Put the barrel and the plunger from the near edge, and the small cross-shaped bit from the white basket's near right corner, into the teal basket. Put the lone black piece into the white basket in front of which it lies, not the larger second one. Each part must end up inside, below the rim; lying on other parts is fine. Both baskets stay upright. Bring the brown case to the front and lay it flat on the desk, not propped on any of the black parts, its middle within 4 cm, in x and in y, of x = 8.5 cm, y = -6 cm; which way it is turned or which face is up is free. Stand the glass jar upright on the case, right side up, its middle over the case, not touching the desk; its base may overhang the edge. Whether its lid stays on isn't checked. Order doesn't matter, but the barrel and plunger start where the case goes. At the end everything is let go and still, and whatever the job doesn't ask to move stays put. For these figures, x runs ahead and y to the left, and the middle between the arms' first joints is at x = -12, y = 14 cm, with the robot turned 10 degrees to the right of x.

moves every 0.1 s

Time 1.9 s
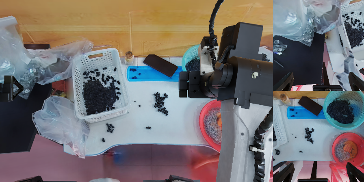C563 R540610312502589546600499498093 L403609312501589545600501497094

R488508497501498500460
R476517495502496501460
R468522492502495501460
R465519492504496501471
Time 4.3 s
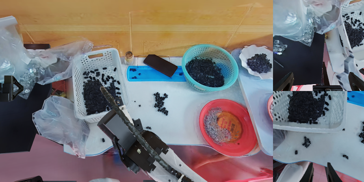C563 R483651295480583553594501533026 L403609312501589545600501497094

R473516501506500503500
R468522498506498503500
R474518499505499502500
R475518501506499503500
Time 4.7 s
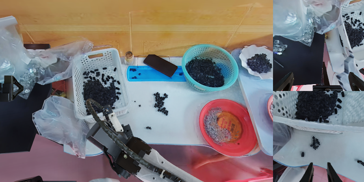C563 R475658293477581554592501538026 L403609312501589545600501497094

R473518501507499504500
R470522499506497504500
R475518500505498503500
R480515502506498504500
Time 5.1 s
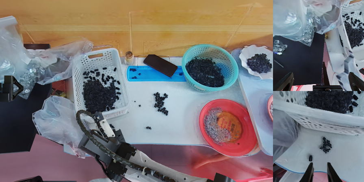C563 R467666291473580554590501543026 L403609312501589545600501497094

R484513503506498505500
R487515502505498504500
R489513502505498502500
R489509502505498502500
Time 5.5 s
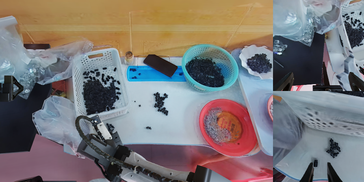C563 R463671290470578555589502545026 L403609312501589545600501497094

R491507502505498502500
R494506502504498501500
R495507502504498501500
R495507501503498500500
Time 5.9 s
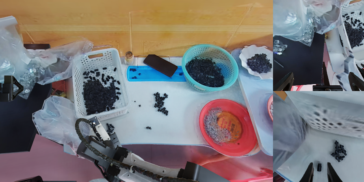C563 R461674290467576556588503547026 L403609312501589545600501497094

R495508500503498500500
R497505500503499499500
R499503500
hold
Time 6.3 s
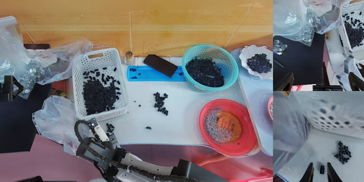C563 R459675290466575557587503548026 L403609312501589545600501497094

R502502501
R502502500
R503503500
R503503500
R503503500
R503503500
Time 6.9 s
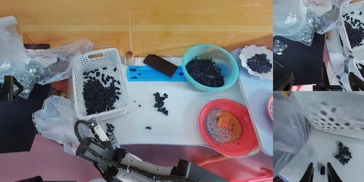C563 R459675290466574557587503548026 L403609312501589545600501497094

R503503500
R503502500
R502502500
R502501500
R502501500
R502502500
R502502500
R502502500
R502502500
R502502500
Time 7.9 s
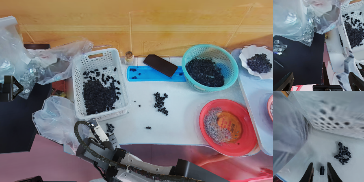C563 R459675290466574558588502548026 L403609312501589545600501497094

R502501499
hold
hold
hold
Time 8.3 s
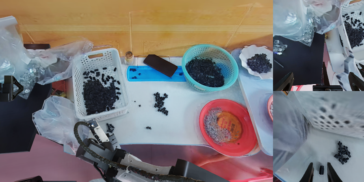C563 R460675290467574558588501548026 L403609312501589545600501497094

hold
R502502498499499499500
R503503496499499498500
R504505494498498497500
R505506493497498496500
R505505494497498496500
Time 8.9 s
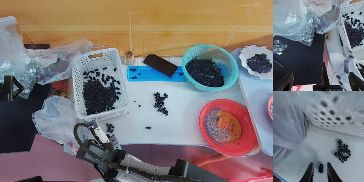C563 R461676289468575557587500549026 L403609312501589545600501497094

R504506494497499496500
R503507495497499496500
R503509496497499497500
R503509497497500497500
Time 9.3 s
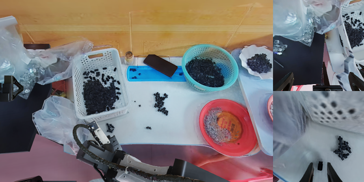C563 R461678288470577556587498550026 L403609312501589545600501497094

R503509497497500497500
R504509497497500497500
R504510497497500496500
R504510497497500496500
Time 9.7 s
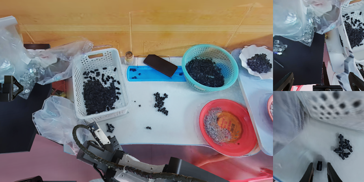C563 R462680288471578555587496550026 L403609312501589545600501497094

R504510497497500496500
R505512496497500495500
R500500500500500500500
R500500500
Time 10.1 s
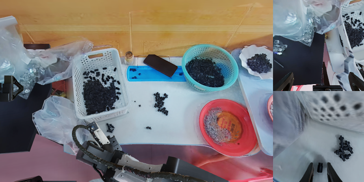C563 R461680289471577557587496550026 L403609312501589545600501497094

hold
hold
R501501499499500500475
R501501499499500500475
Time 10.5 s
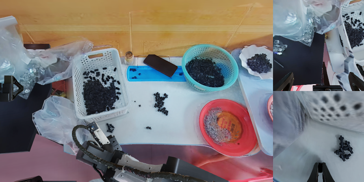C563 R461680289471577557587496550008 L403609312501589545600501497094

R501501499499500500491
R501501499499500500495
R501501499499500500495
R501501500499500500495
R501481500501501500495
R501461501502502500495
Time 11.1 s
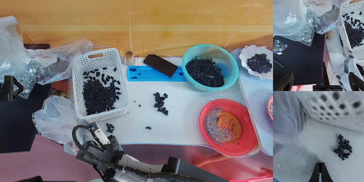C563 R462679288472578556587495550006 L403609312501589545600501497094

R501439505502504501495
R499425510502505502495
R504427516498507499495
R511436519494507495495
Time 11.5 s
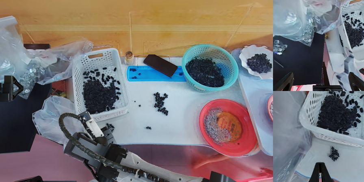C563 R459655293470574560588499547006 L403609312501589545600501497094

R514450531488508493495
R513460537482507493495
R509485538479505492495
R506504534478502492495
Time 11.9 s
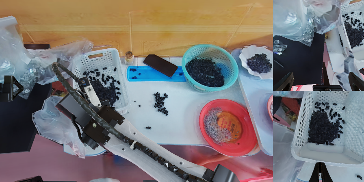C563 R461641309479582554594500535006 L403609312501589545600501497094

R503515528478500493495
R500522526480499496495
R498524526482500498495
R498527525484500499495
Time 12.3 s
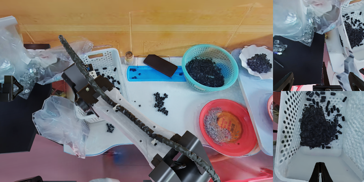C563 R462648320487591538595500532006 L403609312501589545600501497094

R496518515488499500495
R496520513490499500495
R496524512490499501495
R496529517490500501495
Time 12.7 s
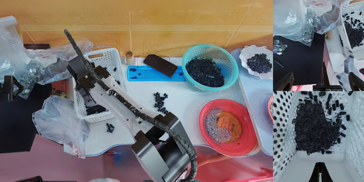C563 R461657325489595529595501531006 L403609312501589545600501497094

R498526514492501500495
R497522510494501501495
R494515507496500502495
R493513508497500503495
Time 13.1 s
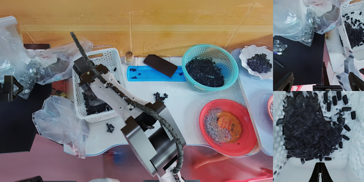C563 R462665327492597522595501530006 L403609312501589545600501497094

R494514508497500502495
R496513508497500502495
R496510507498500502495
R495508507498500502495
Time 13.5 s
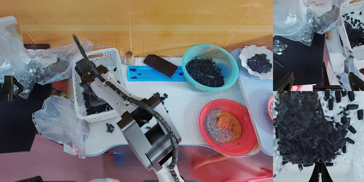C563 R462670328493598519596501529006 L403609312501589545600501497094

R495507507
R496508506498501502495
R496508506
R497505505
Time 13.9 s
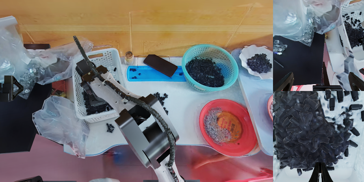C563 R462672329493598519596501529006 L403609312501589545600501497094

R497503505
R497501504
R497501503
R497501503
R497501503
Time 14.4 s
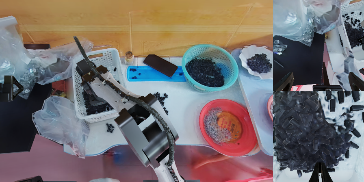C563 R461672329492598518596502529006 L403609312501589545600501497094

R498501503
R498500502
R498500502
R498500503
R498500502
R498500502
R498500502
R498500502
R498500502
R498500502
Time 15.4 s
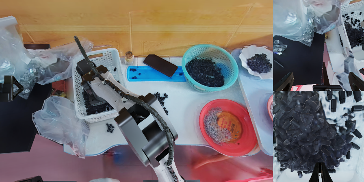C563 R461673330492598518596503529006 L403609312501589545600501497094

R499499502
hold
hold
hold
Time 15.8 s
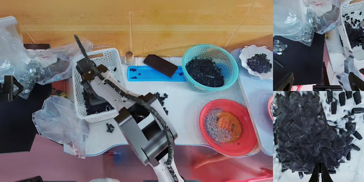C563 R461672330491598518596504529006 L403609312501589545600501497094

hold
R501500499499500499522
R501501499499500499522
R504481496501499500516
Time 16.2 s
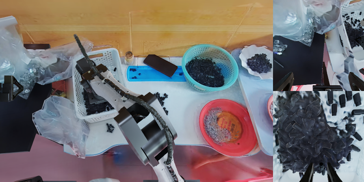C563 R460672331491598518596504529026 L403609312501589545600501497094

R509462492502498501500
R518443485506497502500
R525426480510496503500
R534424472513494504500
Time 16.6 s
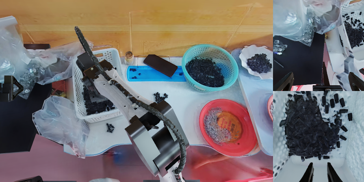C563 R464658328487596523595505530026 L403609312501589545600501497094

R542436464512493503500
R546462463510493500500
R543478466509493499500
R539487470509493500500
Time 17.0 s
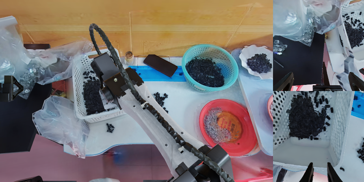C563 R479644317483593531594505535026 L403609312501589545600501497094

R526491481508494500500
R525495484510494501500
R526501484512493502500
R534508479512493502500
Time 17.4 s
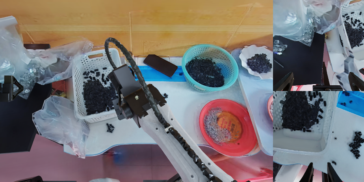C563 R489645310482591537592502538026 L403609312501589545600501497094

R524502486511494503500
R517507492512493503500
R515517494512492503500
R520529489511492503500
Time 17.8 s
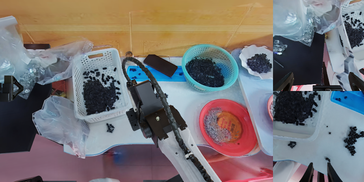C563 R499650305480588542591501541026 L403609312501589545600501497094

R515519493511493503500
R508517499512493503500
R504522503513493503500
R506531500511493503500
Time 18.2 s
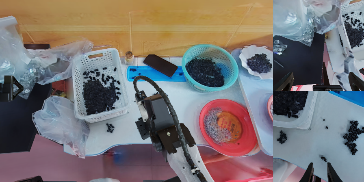C563 R504660302477586546590500544026 L403609312501589545600501497094

R506524501510494502500
R501517506511494502500
R497512509511495502500
R497514507510496502500
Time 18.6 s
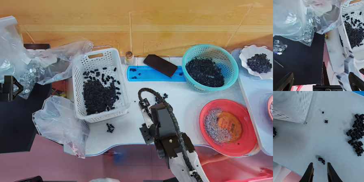C563 R507668301475584549589499546026 L403609312501589545600501497094

R497512506508497502500
R498510506507497502500
R498508506507497502500
R498507504506497502500
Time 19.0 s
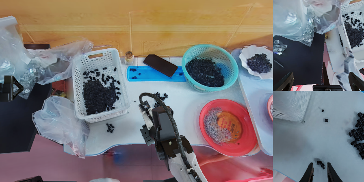C563 R507673302474582551588499547026 L403609312501589545600501497094

R497507503506497501500
R497507503505498501500
R498507502505498501500
R498505502505498501500
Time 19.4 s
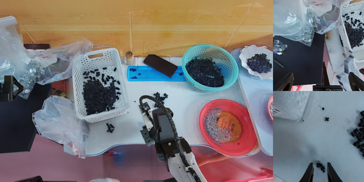C563 R507675302474581552588498547026 L403609312501589545600501497094

R498502502504498501500
R498500502504498501500
R498500501504498501500
R498499500504498501500
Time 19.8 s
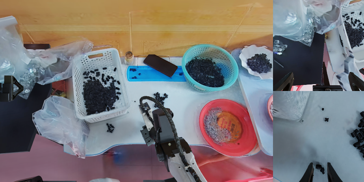C563 R507676302473581553588498547026 L403609312501589545600501497094

R498500500503498501500
R498500500503498501500
R498499500503498501500
R498500500503498501500
R498500499503498501500
R498500499503498501500
R498500499503498501500
R498500499
R498500499
